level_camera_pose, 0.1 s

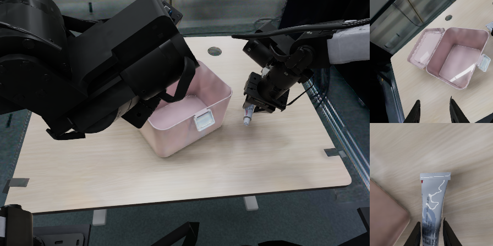R 194 505 451, -17 95 26, 93 24 -28, 26. L -67 284 303, 6 61 79, 84 40 -38, 36. Camera 566, 3 79 61, 100 -4 0
R548626363483595526593524472026 L483571326506561579584540462036

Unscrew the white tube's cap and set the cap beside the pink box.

R546612366470591529586539467021 L492571324508553585580547463036
